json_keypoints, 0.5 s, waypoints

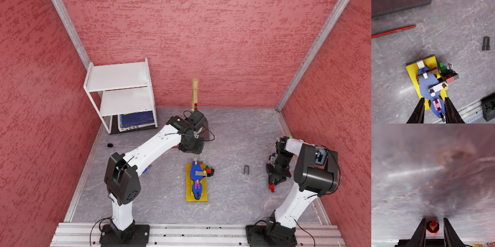R 229 -385 15, -34 6 -94, -17 -99 0, 23. L 306 8 186, 15 -30 -94, -28 -93 25, 26. Camera -116 57 901, 63 0 -77, 1 -100 1
{"right": {"points": [269.9, -391.7, 127.4, 233.0, -363.2, 14.7, 225.9, -405.9, 14.6]}, "left": {"points": [287.4, 43.2, 298.9, 299.4, -13.5, 191.4, 312.2, 28.8, 180.2]}}

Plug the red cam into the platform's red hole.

{"right": {"points": [269.9, -390.7, 128.9, 230.5, -373.6, 16.3, 227.1, -393.3, 16.3]}, "left": {"points": [287.4, 43.1, 299.1, 299.5, -13.5, 191.6, 312.2, 28.6, 180.4]}}
